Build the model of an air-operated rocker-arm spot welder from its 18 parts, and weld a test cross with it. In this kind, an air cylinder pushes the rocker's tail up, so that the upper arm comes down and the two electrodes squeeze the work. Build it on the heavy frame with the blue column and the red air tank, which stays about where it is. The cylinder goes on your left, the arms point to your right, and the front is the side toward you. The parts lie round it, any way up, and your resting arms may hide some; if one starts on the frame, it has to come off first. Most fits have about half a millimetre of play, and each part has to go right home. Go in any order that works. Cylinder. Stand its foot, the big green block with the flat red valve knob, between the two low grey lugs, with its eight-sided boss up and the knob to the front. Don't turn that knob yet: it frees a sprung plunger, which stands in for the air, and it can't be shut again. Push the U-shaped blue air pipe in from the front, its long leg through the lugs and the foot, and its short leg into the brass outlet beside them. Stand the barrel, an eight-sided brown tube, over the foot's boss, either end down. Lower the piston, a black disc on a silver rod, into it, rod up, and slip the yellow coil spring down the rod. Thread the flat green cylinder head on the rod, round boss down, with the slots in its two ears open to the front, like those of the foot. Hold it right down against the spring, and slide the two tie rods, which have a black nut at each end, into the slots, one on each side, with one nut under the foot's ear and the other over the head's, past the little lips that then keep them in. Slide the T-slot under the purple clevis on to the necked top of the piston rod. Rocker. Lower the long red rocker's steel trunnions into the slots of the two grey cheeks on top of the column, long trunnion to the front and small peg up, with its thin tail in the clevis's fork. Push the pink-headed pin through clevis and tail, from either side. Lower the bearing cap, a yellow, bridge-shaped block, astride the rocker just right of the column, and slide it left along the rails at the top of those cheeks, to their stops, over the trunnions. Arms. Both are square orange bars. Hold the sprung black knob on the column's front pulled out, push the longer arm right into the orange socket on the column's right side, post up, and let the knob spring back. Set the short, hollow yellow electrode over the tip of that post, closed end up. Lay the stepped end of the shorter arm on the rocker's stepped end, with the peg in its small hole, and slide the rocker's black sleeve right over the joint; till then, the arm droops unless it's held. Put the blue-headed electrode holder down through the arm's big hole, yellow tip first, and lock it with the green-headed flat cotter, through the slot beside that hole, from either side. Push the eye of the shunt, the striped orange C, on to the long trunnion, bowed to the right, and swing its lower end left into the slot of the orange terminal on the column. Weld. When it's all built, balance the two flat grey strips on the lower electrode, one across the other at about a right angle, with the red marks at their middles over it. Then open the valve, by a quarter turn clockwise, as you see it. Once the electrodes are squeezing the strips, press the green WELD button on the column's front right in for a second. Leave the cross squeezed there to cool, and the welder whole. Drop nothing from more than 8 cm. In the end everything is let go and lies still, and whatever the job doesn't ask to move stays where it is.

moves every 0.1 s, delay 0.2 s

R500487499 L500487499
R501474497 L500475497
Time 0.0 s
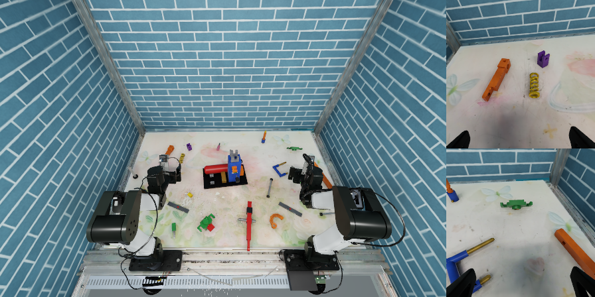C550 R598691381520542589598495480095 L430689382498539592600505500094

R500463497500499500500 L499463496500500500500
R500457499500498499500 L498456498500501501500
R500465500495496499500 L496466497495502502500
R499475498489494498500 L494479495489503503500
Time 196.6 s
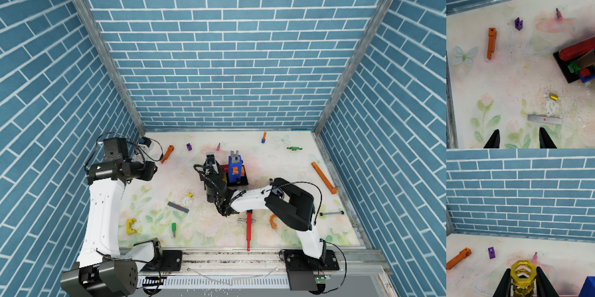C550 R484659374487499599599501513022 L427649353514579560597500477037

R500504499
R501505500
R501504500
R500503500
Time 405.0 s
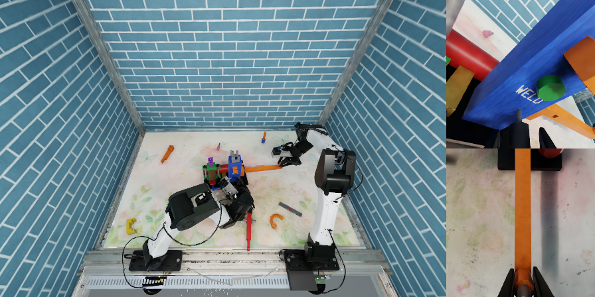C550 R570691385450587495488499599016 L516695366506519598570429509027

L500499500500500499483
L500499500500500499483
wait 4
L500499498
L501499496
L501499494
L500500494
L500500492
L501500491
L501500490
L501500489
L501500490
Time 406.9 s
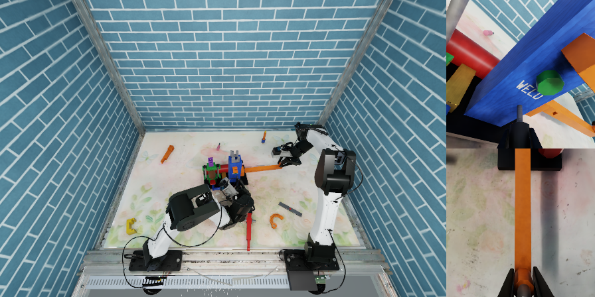C550 R570691385450587495488499599016 L516696365506519598570429509018

L500500494
L500500497
hold
hold
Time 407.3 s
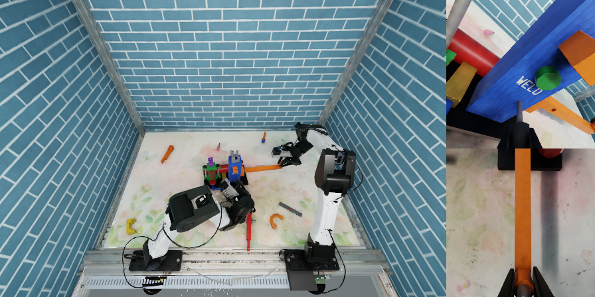C550 R570691385450587495488499599016 L516696364506519598570429509018

R498500499
R497500498
R496500498
R496501497
R497500496
R497500495
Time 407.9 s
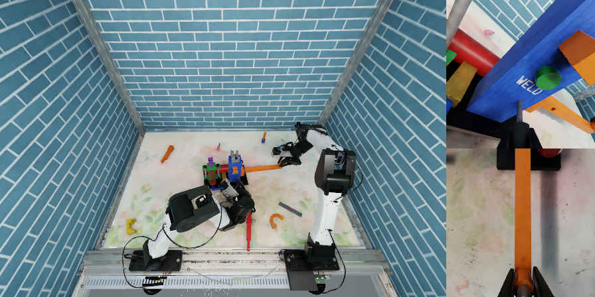C550 R570691386450587495488498599016 L516696364506519598570429509018

R497500495
R497499495
R497499495
R497499495
R498498496
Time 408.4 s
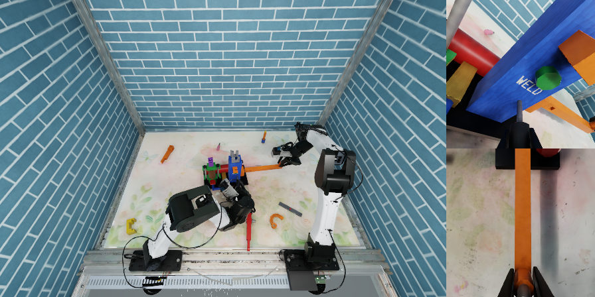C550 R570691386450587495488499599016 L516696364506519598570429509018

R499497498
R500495500
R500495500
R500495500
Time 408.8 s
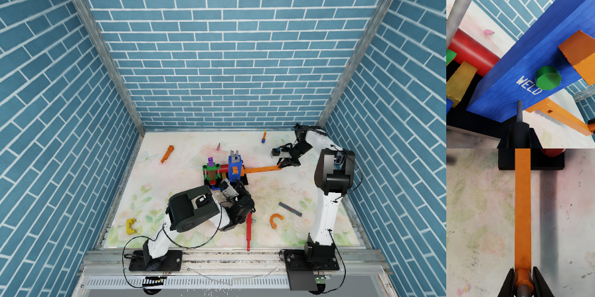C550 R569692385450587494488500599016 L516696364506519598570429509018

R500496500
R500498500
hold
hold
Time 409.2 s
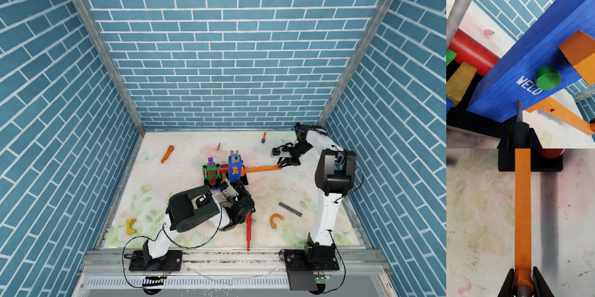C550 R569691385450587495488499599016 L516696364506519598570429509018

hold
R500502501
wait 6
R498501500
R497501500
R495501500
R495501499
R495501499
R495501499
R496501499
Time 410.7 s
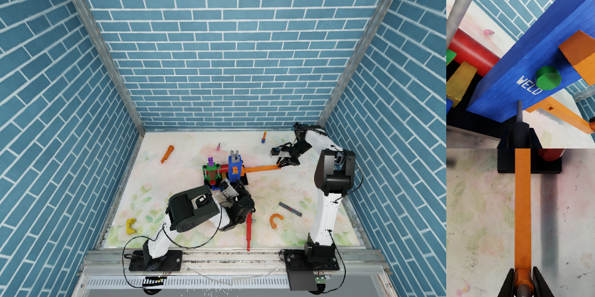C550 R568691385451587495488499599016 L516696364506519598570429509018

R497501499
hold
hold
R498500499
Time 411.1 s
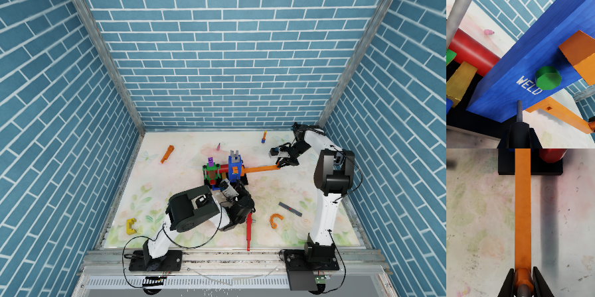C550 R567691385450587495488499599016 L516696364506519598570429509018

R497500499
R496500499
R496499499
R497498500
R498498500
R496497500
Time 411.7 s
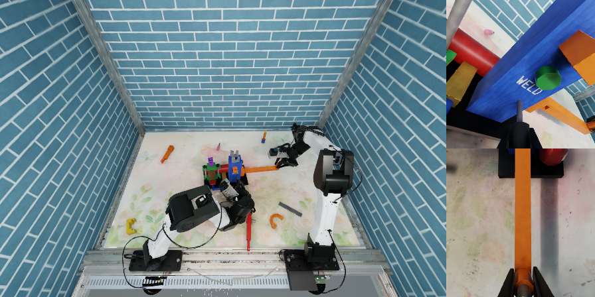C550 R565692384449586494489500599016 L516696364506519598570429509018

R494497499
R494497499
R494497499
R495497499
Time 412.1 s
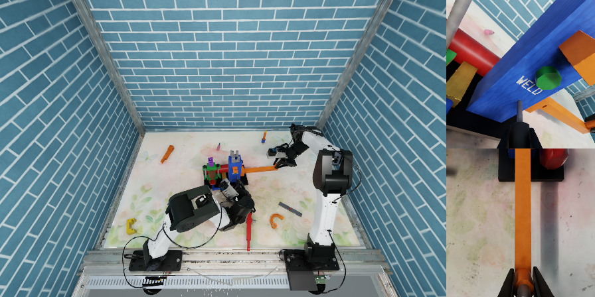C550 R563692384449586494488500599016 L516696364506519598570429509018

R496497499
R495497499
R495497499
R494497499
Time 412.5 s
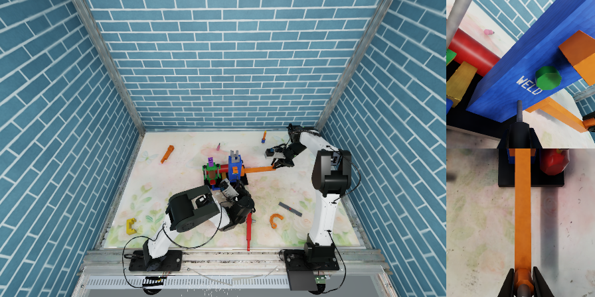C550 R561692384449586494489500599016 L516696364506519598570429509018

R492497499
R492497499
R493497499
R492498499
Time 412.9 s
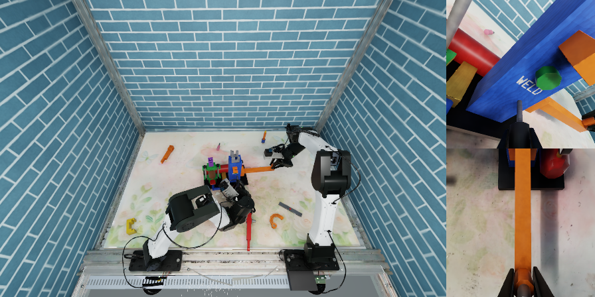C550 R559692383449586494489500599016 L516696364506519598570429509018

R492498499
R492498499
R490498499
R490498499
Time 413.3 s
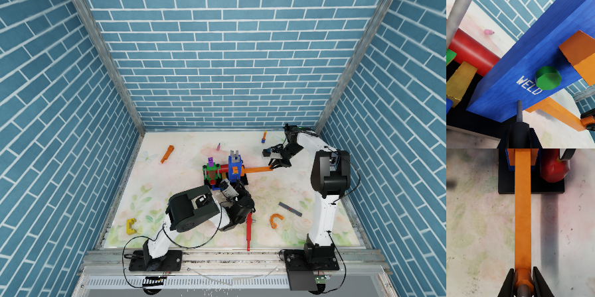C550 R557691383449586494489500599016 L516696364506519598570429509018

R491498499
R490498499
R490498499
R492499500
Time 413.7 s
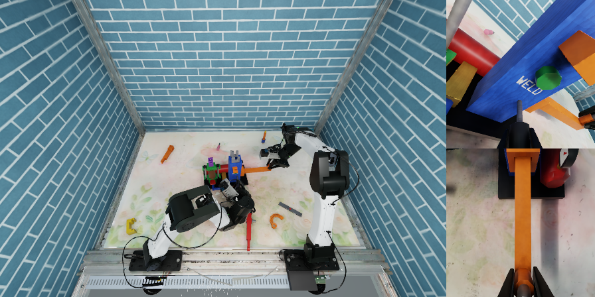C550 R555691383450586494489500599016 L516696364506519598570429509018

R492499499
R492499499
R491499499
R491499499
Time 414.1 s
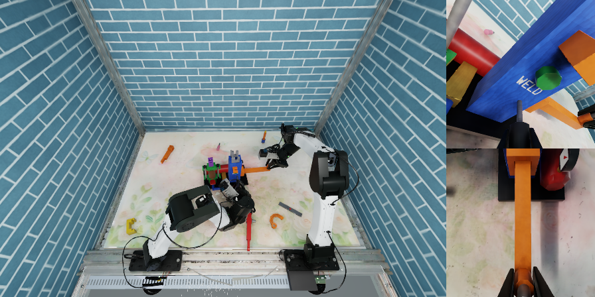C550 R554691383450586495489500599016 L516696364506519598570429509018

R489499499
R489499499
R500500500
hold
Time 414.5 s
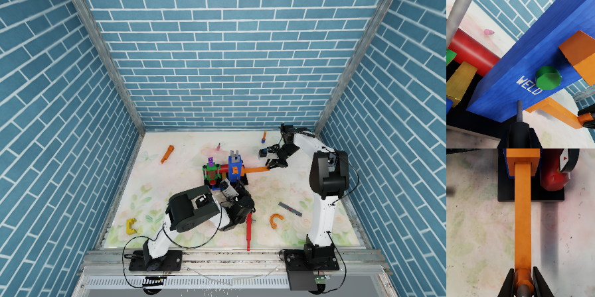C550 R553691383450587495489499599016 L516696364506519598570429509018

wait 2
R498500500
R497499500
R496499499
R494499499
R493499499
R492499499
R491499499
R490499499
R489499499
R488499499
R488499498
R487499498
R486499498
R484499498
R483499497
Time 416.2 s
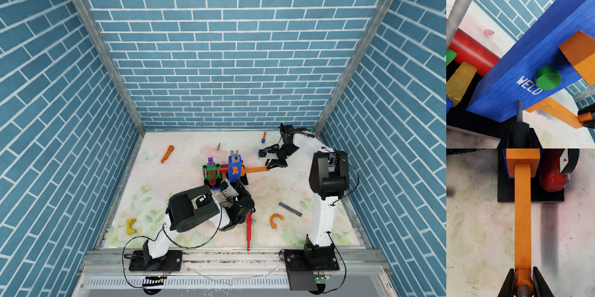C550 R553691383451587495489499599016 L516696364506519598570429509018

R500500500
R500500500500500500490
hold
hold
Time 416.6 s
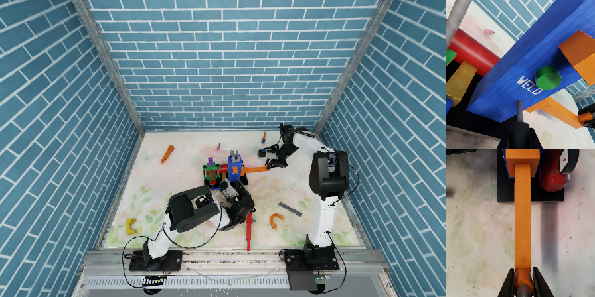C550 R553691383451587496489499599016 L516696364506519598570429509018

R497500501
R496500501
R495500500
R494500500
R493500500
R492500500
R491500499
R490500499
R489500499
R488500498
R487500498
R486500498
R485500498
R484500498
R500500500
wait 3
R497500500
R496500500499500500490
R494499500
R492499500499500499490
R491499500501500499490
R489499500503499500490
R489499500
R490500500
R490500500499500501490
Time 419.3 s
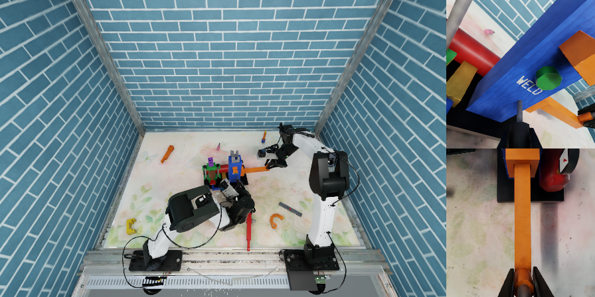C550 R553691383452587497489498599016 L516696364506519598570429510018

R490501500497500501490
R489500499497500501490
R488500499
R488500498500501501490
R487500498502501501490
R487499498
R500500500500500500490
hold
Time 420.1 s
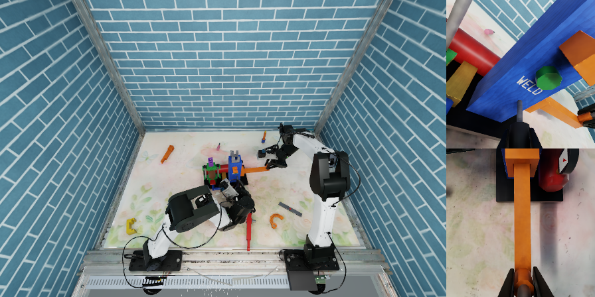C550 R553691383452588498490497599016 L516696364506519598570429510018

hold
hold
R499500500500500500522
R499500500500500500522
R499500500500500500518
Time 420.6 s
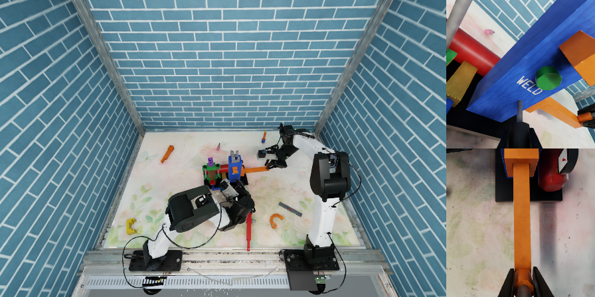C550 R553691383452588498490496599017 L516696364506519598570429510018

R502500501
R504501502
R504501502
R510502502500501500500
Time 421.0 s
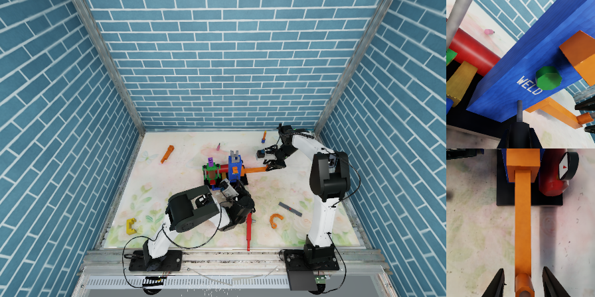C550 R551691382451587498489496599036 L516696364506519598570429510018

R515502503499501500500
R518503502498500501500
R519504502498499502500
R518506499497498503500
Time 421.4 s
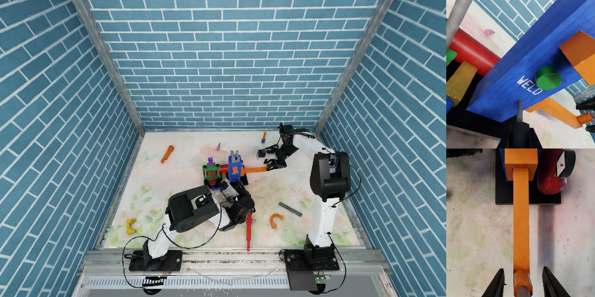C550 R553690383451587499490496599036 L516696364506519598570429510018

R516506498496497503500
R515505498496497504500
R514504498496497504500
R510504495497497503500
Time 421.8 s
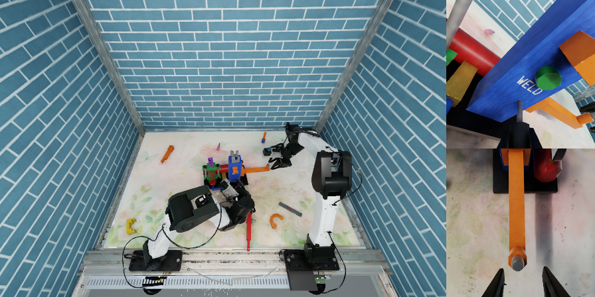C550 R559690385449586498491497600036 L516696364506519598570429510018

R505507494497497502464
R501509494497497502464
R500512495497498501485
R500514495497499501500
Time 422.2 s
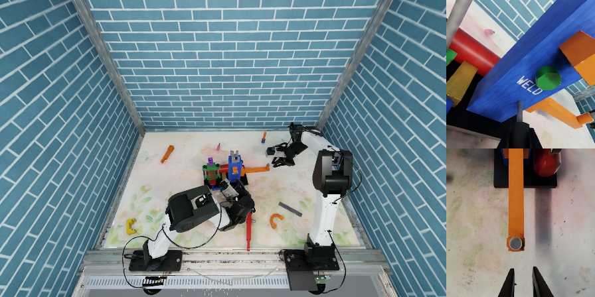C550 R561691385447585496489497599000 L516696364506519598570429510018

R501515495
R501516496
R501515496
R501513496
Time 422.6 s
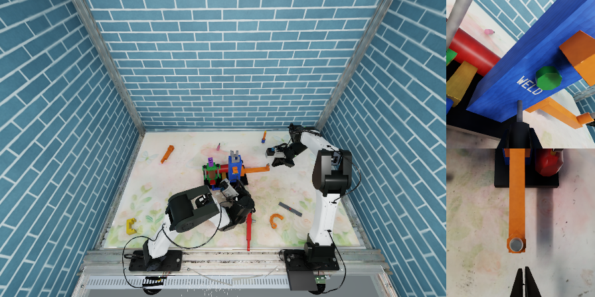C550 R561692385447584496489498599000 L516696364506519598570429510018

R501512495
R501511495
R501510495
R500510495
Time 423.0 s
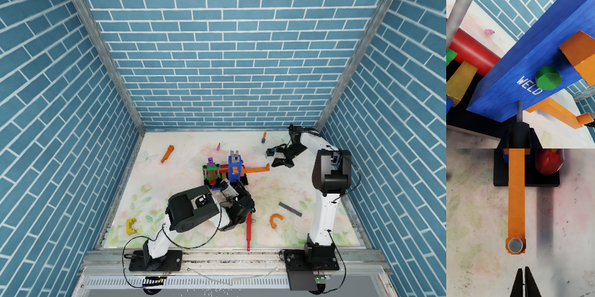C550 R561693385447584496489498599000 L516696364506519598570429510018

R501509496
R501506498
R501502500
hold
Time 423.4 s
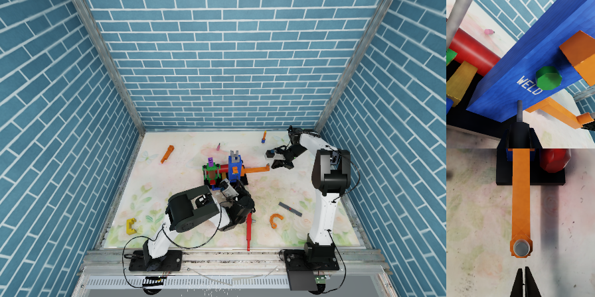C550 R561695384446584494488500599000 L516696364506519598570429510018

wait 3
R498500499
R496500499
R495500498
R494498499
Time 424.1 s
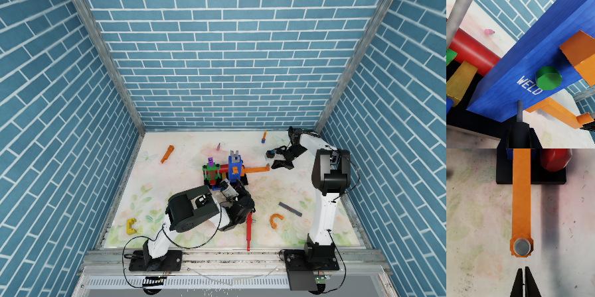C550 R561696384446584494488500599000 L516696364506519598570429510018

R493497499
R493496500
R493496500
R492496499
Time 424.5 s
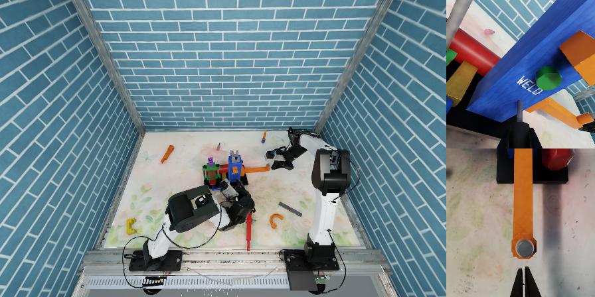C550 R561697384446584493488500599000 L516696364506519598569429510018

R491495499
R491495499
R491493500
R491493500
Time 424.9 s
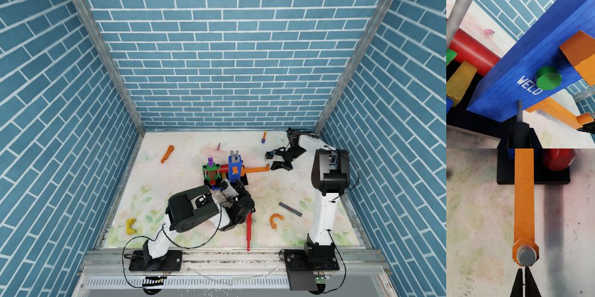C550 R560697383446584493488501599000 L516696364506519598569429510018

R492493500
R492492500
R492492501
R491491500502500501500
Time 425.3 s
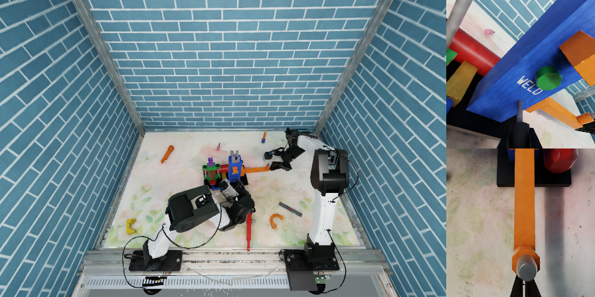C550 R559698383446584493488501599000 L516696364506519598569429510018

R491491500
R491491500
R490491499
R489490499
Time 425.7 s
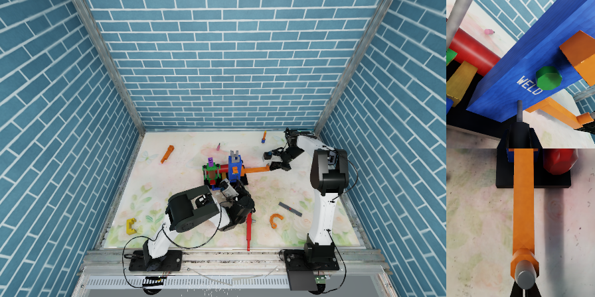C550 R558698383446584493488501599000 L516696364506519598569429510018

R487490499
R487489499
R487489499
R488489499
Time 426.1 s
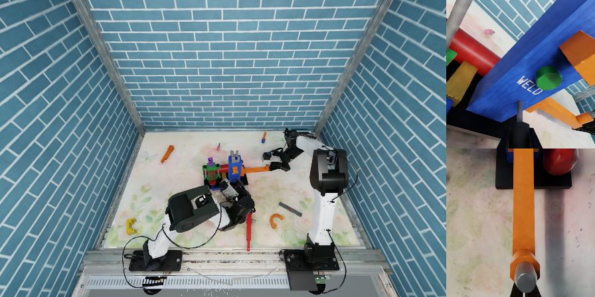C550 R558698383446584493488501599000 L516696364506519598569429510018

R489488499
R488487499
R488487499
R488487499
